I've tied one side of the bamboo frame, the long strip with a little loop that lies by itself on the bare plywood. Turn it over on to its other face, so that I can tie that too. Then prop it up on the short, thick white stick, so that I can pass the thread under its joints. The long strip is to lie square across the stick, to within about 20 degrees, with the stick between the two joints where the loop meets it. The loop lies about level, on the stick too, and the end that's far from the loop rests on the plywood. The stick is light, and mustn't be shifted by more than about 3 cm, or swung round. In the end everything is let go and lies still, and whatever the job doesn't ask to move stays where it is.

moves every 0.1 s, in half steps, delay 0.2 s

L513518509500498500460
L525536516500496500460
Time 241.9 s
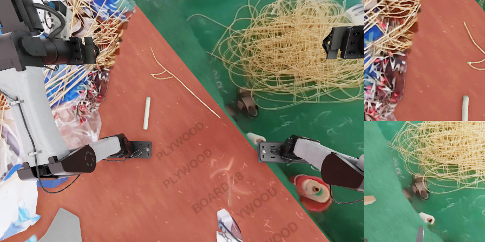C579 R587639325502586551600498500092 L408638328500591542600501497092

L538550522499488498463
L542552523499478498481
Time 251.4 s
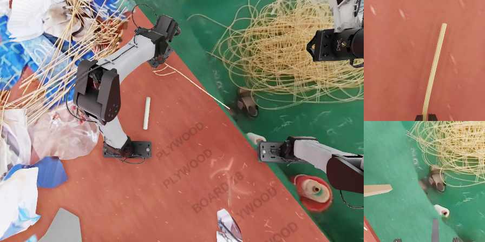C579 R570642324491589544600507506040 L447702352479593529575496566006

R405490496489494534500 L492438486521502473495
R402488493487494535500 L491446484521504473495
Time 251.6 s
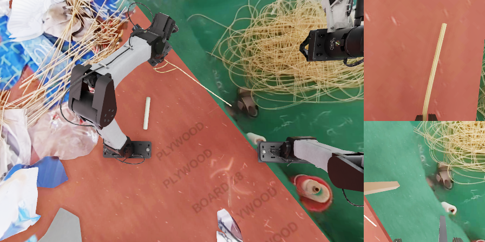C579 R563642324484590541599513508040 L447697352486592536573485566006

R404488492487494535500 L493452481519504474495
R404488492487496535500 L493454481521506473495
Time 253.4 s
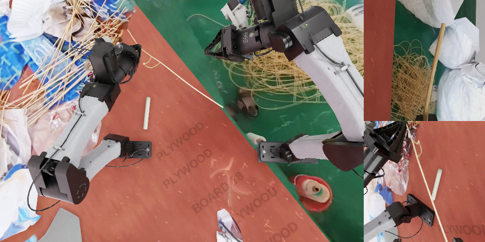C579 R496642320422563506563576514040 L438669344532549581541416535006

R430502474473486529500 L498474471519508472495
R431506470469484528500 L501470468520510469495
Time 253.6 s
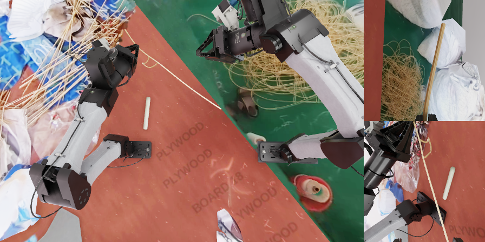C579 R489641321417556503555582514040 L437666343535541584534411529006

R424502474468484534500 L498464465525510466495
R419504471467480537500 L493458462529510463495
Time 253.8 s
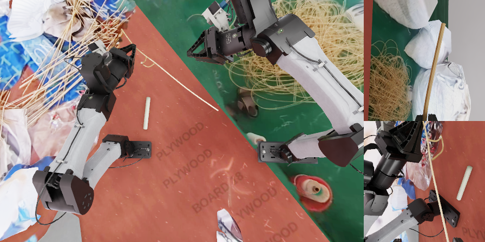C579 R484642320413549498549587512040 L436663341538533586528407523006

R427510465461478530500 L495462462525510464495
R453512468464482519500 L503480468513510473495
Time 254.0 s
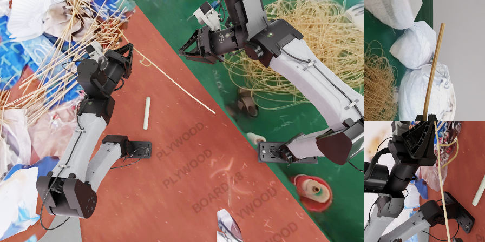C579 R476640320408538494537592513040 L434659340540520589519403513006

R462510469467484516500 L504484472511510474495
R465506473471486517500 L500478473514510477495
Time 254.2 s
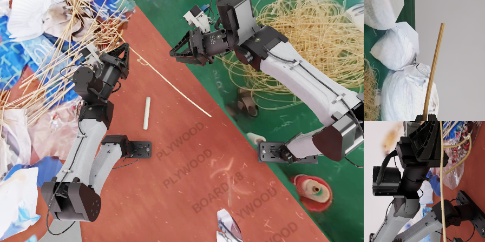C579 R471641318405530488530595508040 L434656338542511590512401507006

R465508473473486514500 L499478473514508477495
R476516476474488505500 L504490478508508485495
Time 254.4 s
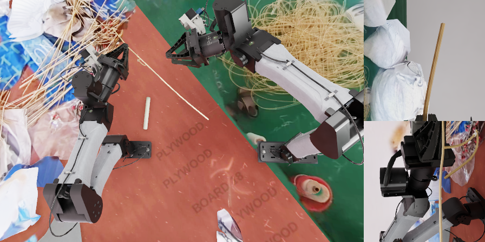C579 R468640317404523485522597506040 L433654337543504590506400502006

R484514480480490502500 L505494480503508489495
R485508484486492502500 L501492481502506493495
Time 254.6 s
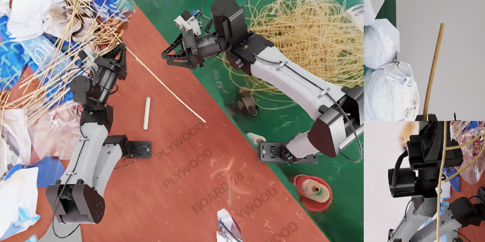C579 R466641316404519482519598501040 L433652337544499590501400498006

R483506484490492503500 L501488481505506494495
R482510482490492501500 L501488481505506496495
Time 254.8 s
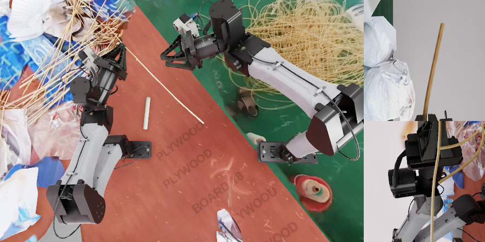C579 R465640316403518481518598499040 L433651336544498590499400498006

R483512484490494501500 L501488483505506496495
R483512484492494502500 L501484483505506496495
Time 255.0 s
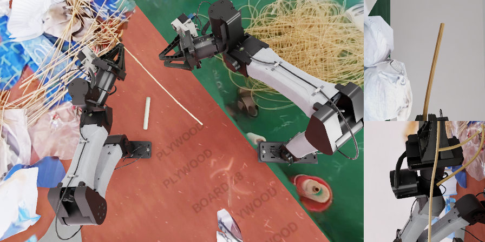C579 R464640315403517480517598498040 L432650335544497590497400498006

R488512487492494500500 L504490484503506497495
R490512488493494498500 L504492486504504499495
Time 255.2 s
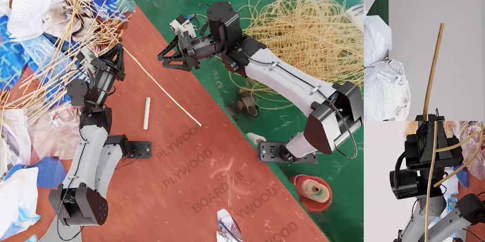C579 R463640315403516480516599498040 L432649335544496590497400497006

R493510490495494497500 L505494488
R495508489496494499500 L505496488
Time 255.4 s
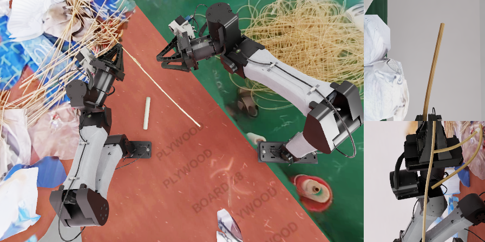C579 R463641315403515479516599497040 L432649335544495589496400497006

R495506489 L505496490
R495504489 L505496490
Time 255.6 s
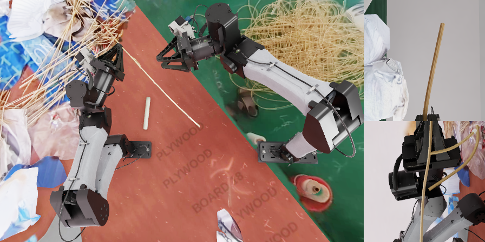C579 R462641315403515479517599496040 L432648334544495589496400496006

R495504491 L504500493
R496502493 L503504495
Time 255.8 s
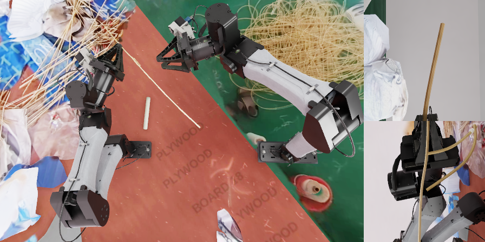C579 R462642314404516478517598495040 L432647334545494589496400495006

L503506497
L501506498
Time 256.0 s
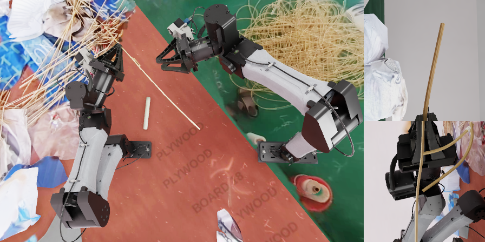C579 R462642314404516477517598495040 L432647334545493589496400495006

L499504498
hold
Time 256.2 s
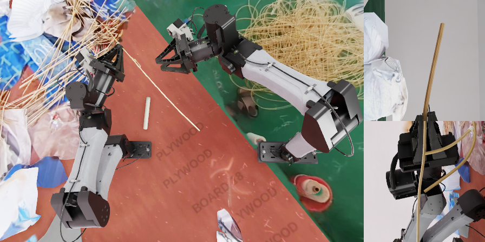C579 R462642313404515476517598495040 L433648333546494589496400495006

hold
hold
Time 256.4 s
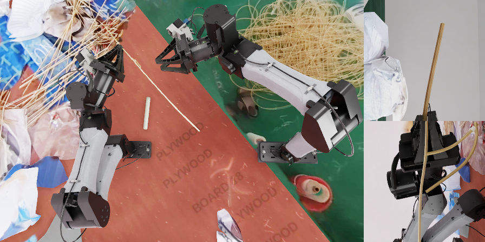C579 R462642313404515476517598495040 L433648333546494589496400495006

hold
R487500491
R474498481499502496500
R464496475
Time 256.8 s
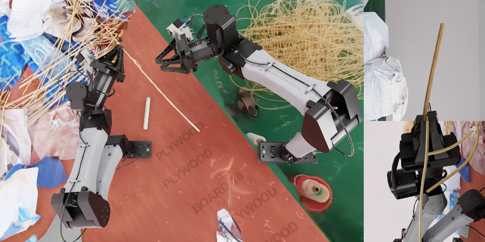C579 R461642313404515476517599495040 L433648333546494589496400495006

R464494483498506494500
R470490496501508496500
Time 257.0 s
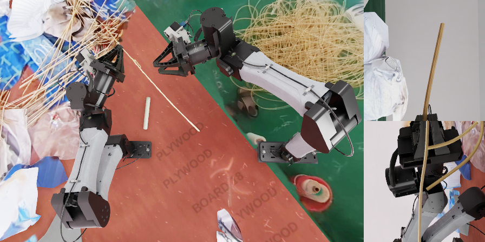C579 R458642309405516473518598495040 L433648333546494589496400495006

R474484503501508498500
R477480507504508501500
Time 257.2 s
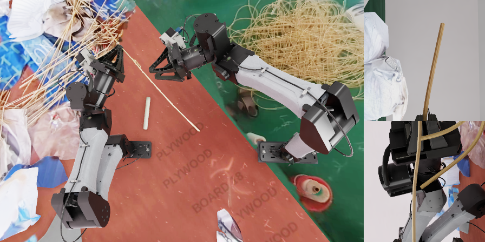C579 R456644306405518473520598493040 L433648333546494589496400495006

R478482509502508501500
R478484509502508501500
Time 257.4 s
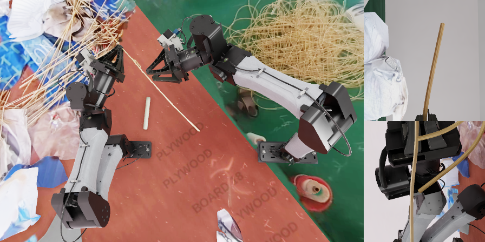C579 R454644306405518473520598493040 L433648333546494589496400495006

R478484511502506501500
R478482509505506503500
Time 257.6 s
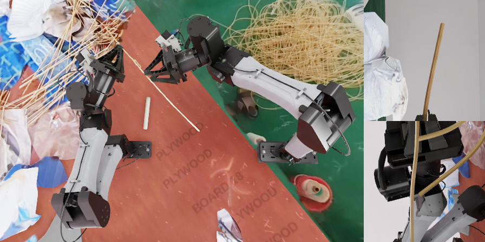C579 R453644305405519474521597493040 L433648333546494589496400495006

R484478511505506503500
R491478511505506503500
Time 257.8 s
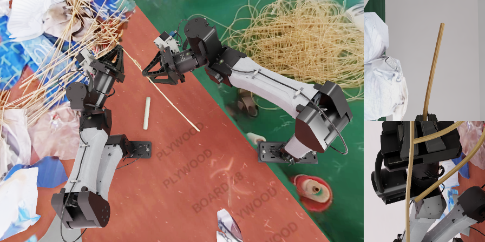C579 R452645305405519474522597492040 L433648333546494589496400495006

R493478512506506505500
R495478512505506503500
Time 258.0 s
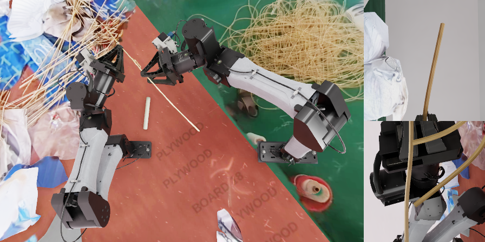C579 R451645305405519474522597493040 L433648333546494589496400495006

R495480512505506503500
R495480512505506503500
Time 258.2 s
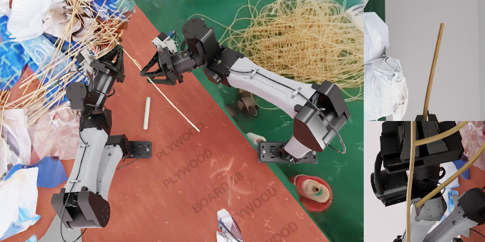C579 R451645305405519474521597493040 L433648333546494589496400495006

R496484509
R499490504
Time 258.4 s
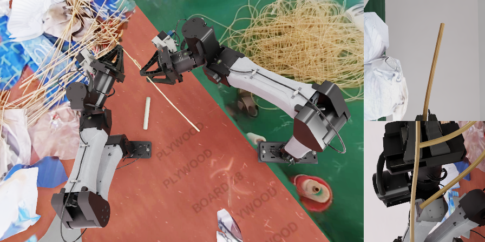C579 R450643306405518475521598494040 L433648333546494589496400495006

R501496502
hold
